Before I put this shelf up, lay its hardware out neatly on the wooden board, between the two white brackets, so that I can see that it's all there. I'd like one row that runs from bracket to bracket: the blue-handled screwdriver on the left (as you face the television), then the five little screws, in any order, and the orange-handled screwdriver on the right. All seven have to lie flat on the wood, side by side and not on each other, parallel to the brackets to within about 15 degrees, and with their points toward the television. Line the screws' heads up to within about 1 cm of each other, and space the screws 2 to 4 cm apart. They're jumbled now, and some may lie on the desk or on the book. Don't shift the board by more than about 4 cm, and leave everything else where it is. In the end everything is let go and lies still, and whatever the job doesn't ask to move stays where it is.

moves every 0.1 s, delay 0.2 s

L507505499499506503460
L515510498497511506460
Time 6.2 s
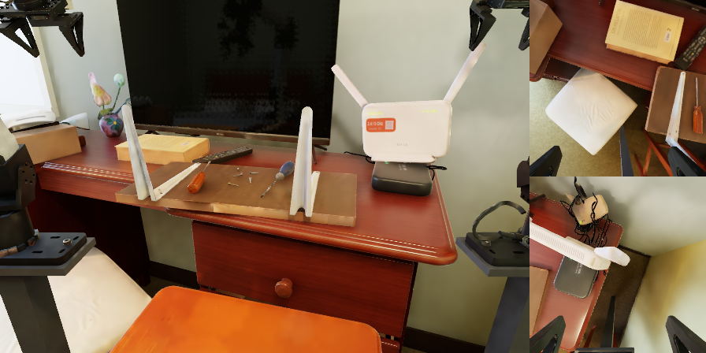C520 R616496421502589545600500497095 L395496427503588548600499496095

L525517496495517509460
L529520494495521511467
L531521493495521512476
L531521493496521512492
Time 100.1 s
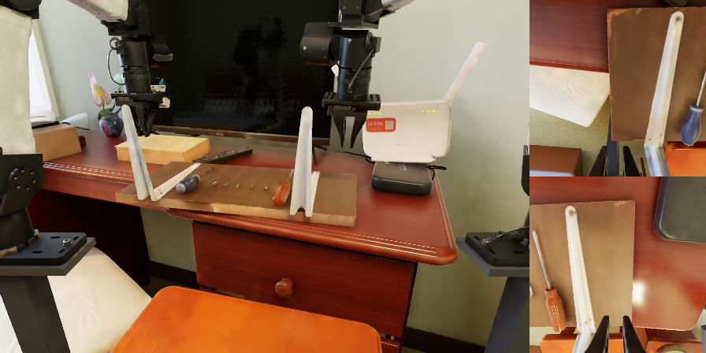C520 R543541405502599514596502471014 L430541434500600500597500474015

R533507488491496499500
R530506489492497499500
R524506490492496499500
R520508489492496499500
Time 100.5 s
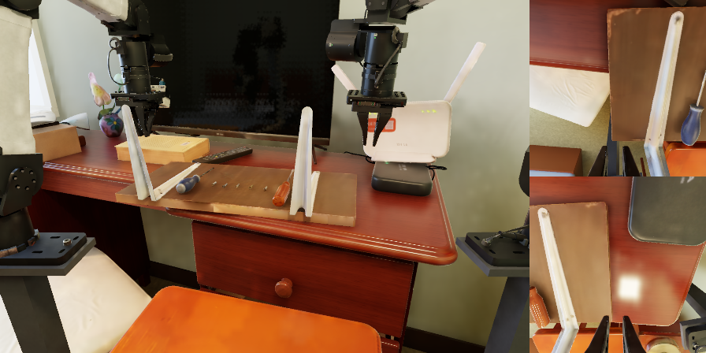C520 R554540404501600509596502471014 L430541434500600500597500474015

R517508491493497499500
R514508491494497499500
R511507492494497499500
R510507492495497499500
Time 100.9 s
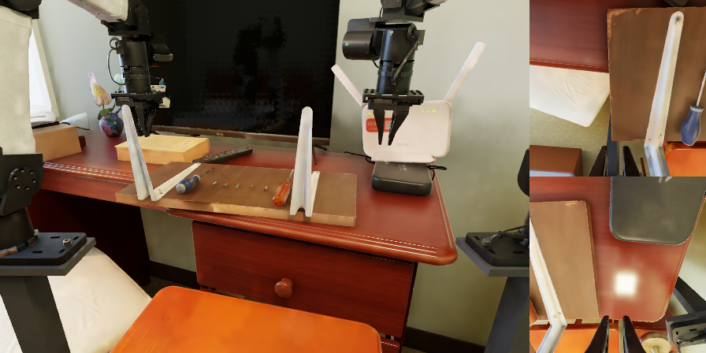C520 R560539402500600505596501471014 L430541434500600500597500474015

R510508493495497499500
R511508493495498499500
R509508493495498499500
R506508494495498499500
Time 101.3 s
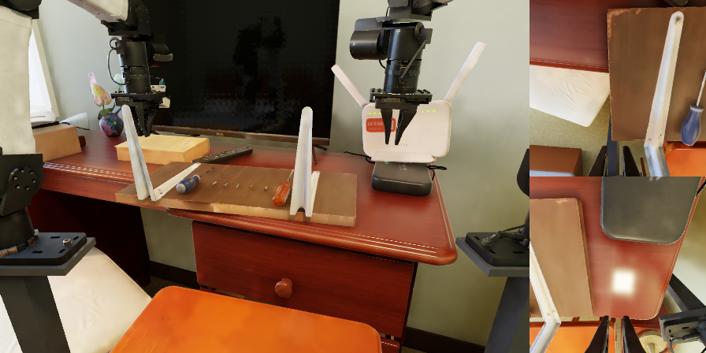C520 R563539401500600504596501472014 L430541434500600500597500474015

R503508494496498499500
R502508495496498500500
R502508495496499500500
R502508495496499499500
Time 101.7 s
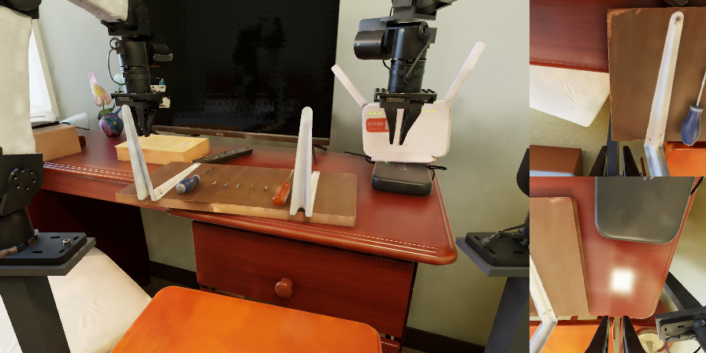C520 R564539401500600502596500473014 L430541434500600500597500474015

R501507497497499499500
R500505498
R500504499
R500503500
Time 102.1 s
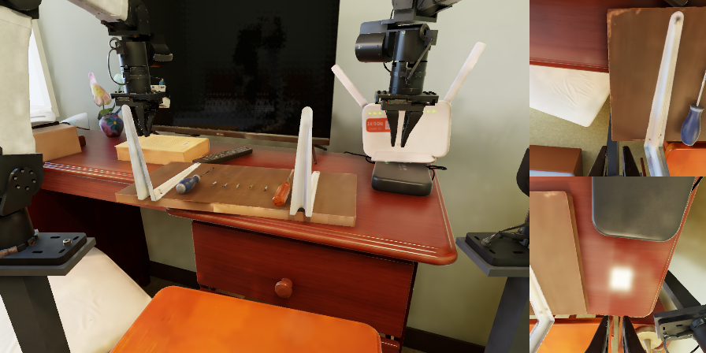C520 R565540400500600500596500473014 L430541434500600500597500474015

R499502501
R499502501
hold
hold
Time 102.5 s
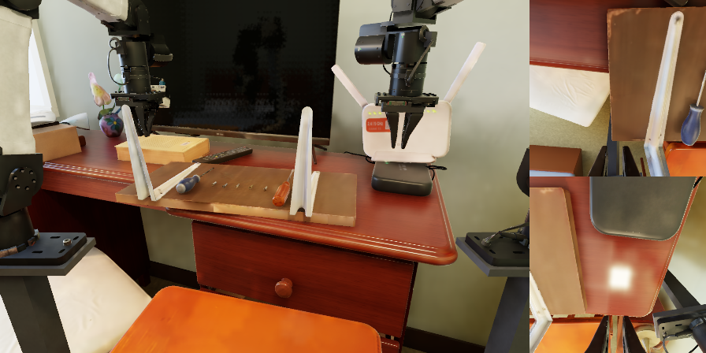C520 R565541400501600499597499474014 L430541434500600500597500474015

hold
hold
hold
hold
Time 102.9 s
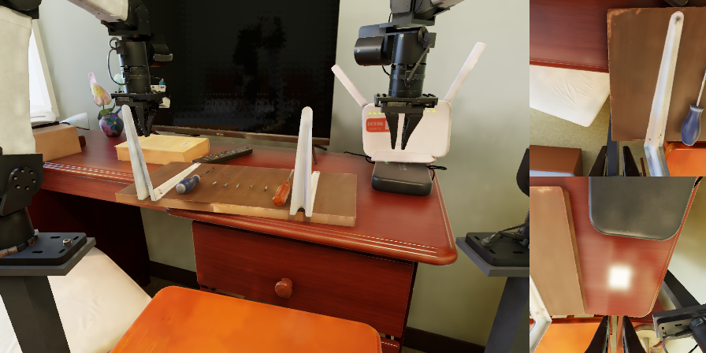C520 R565541400501600499597499474014 L430541434500600500597500474015

hold
hold
hold
hold
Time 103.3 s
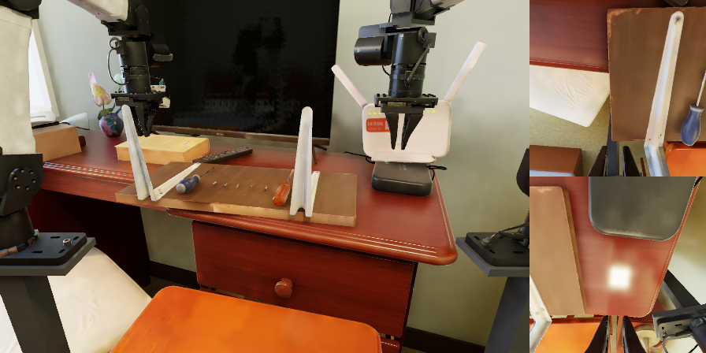C520 R565541400501600499597499474014 L430541434500600500597500474015

hold
hold
hold
hold
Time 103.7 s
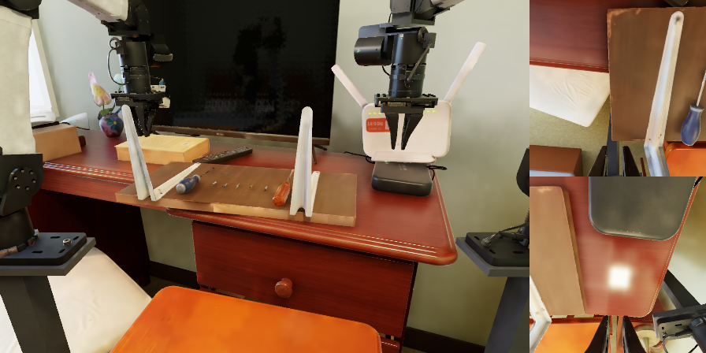C520 R565541400501600499597499474014 L430541434500600500597500474015

done
